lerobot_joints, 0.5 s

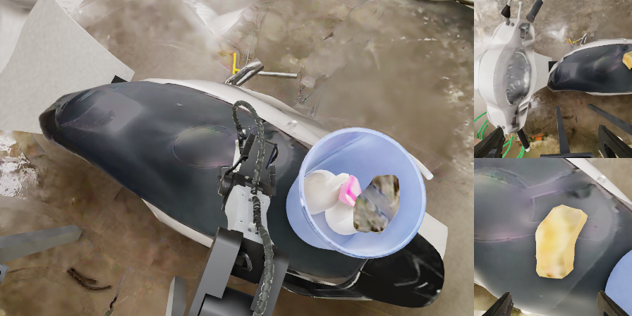R joints 6 131 66 -12 7 -24, 407 -207 898, 24 -9 -97, 46 -86 20, 82. L joints 12 77 99 -84 6 12, 275 271 1321, 48 -1 -87, -3 -100 -1, 93. Camera 280 -104 1853, 16 -6 -99, 44 -89 13
{"right_j1.pos": 6.1, "right_j2.pos": 130.7, "right_j3.pos": 66.1, "right_j4.pos": -12.1, "right_j5.pos": 6.6, "right_j6.pos": -23.8, "right_grip.pos": 88, "left_j1.pos": 12.2, "left_j2.pos": 76.7, "left_j3.pos": 99.0, "left_j4.pos": -84.0, "left_j5.pos": 6.3, "left_j6.pos": 12.4, "left_grip.pos": 100}

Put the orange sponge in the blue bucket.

{"right_j1.pos": 5.5, "right_j2.pos": 137.2, "right_j3.pos": 68.4, "right_j4.pos": -7.4, "right_j5.pos": 6.5, "right_j6.pos": -25.0, "right_grip.pos": 87, "left_j1.pos": 12.2, "left_j2.pos": 76.7, "left_j3.pos": 99.0, "left_j4.pos": -84.0, "left_j5.pos": 6.3, "left_j6.pos": 12.4, "left_grip.pos": 100}
